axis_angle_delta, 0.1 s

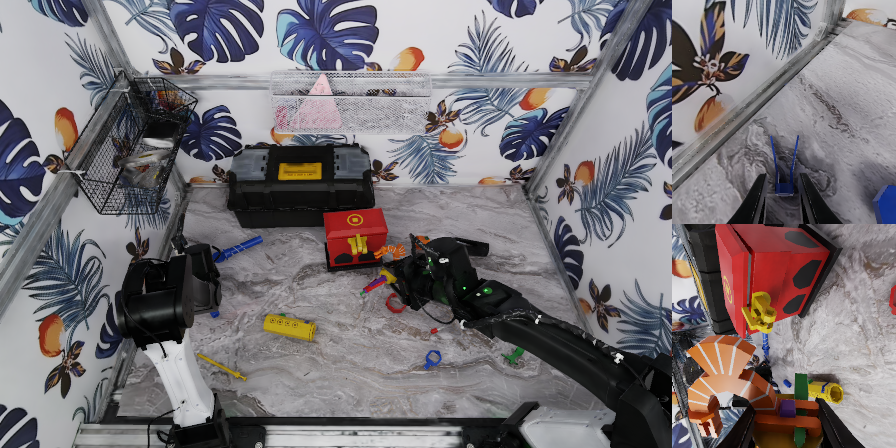R 306 -60 194, 58 56 -59, -51 -31 -80, 41. L 424 463 32, 65 56 -51, 63 -78 -6, 25. Camera -122 54 900, 63 1 -78, 1 -100 0

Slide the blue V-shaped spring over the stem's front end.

right position: 0.0 0.0 0.0; gripper: 0.0
left position: 0.4 0.4 -1.6; rotation: 0.21 0.82 -0.54 1.9; gripper: 2.5
